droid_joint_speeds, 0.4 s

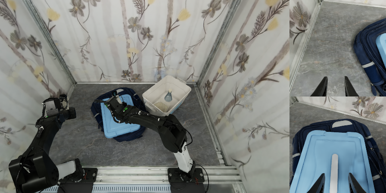R joints 56 116 95 -24 29 24, 365 104 169, 74 25 -62, 34 -94 2, 40. L joints 19 69 48 -25 6 5, 327 401 162, 68 13 -72, 19 -98 1, 30. Camera -134 -64 880, 63 -1 -77, 0 -100 1

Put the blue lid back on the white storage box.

[0.00, 0.09, -0.15, 0.23, 0.00, 0.00, 0.59, 0.00, 0.00, 0.00, 0.00, 0.00, 0.00, 0.69]
